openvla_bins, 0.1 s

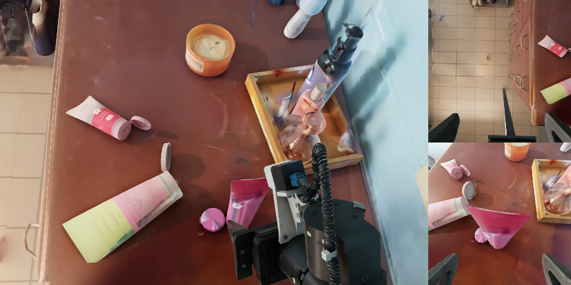R 70 102 625, -35 -33 88, 93 -23 28, 94. L -352 -41 434, -18 5 98, 98 -1 18, 94. Camera 699, 15 -48 -86

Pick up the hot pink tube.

127 129 129 129 127 127 255 128 128 128 128 128 128 255
